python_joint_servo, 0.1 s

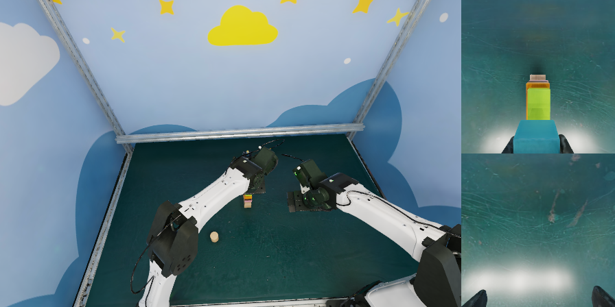R joints 26 88 64 -49 9 24, 311 -188 124, 33 -1 -94, -2 -100 1, 92. L joints -45 121 108 -58 -16 -41, 382 0 143, 43 -2 -90, -1 -100 2, 29. Camera -45 65 832, 65 -1 -76, -5 -100 -3
right.servo_j([0.453, 1.532, 1.118, -0.852, 0.149, 0.426])
right.gripper.move(0.092)
left.servo_j([-0.778, 2.107, 1.891, -1.017, -0.284, -0.716])
left.gripper.move(0.029)

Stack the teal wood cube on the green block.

right.servo_j([0.441, 1.501, 1.081, -0.832, 0.143, 0.415])
left.servo_j([-0.761, 2.148, 1.962, -1.052, -0.264, -0.696])
left.gripper.move(0.000)
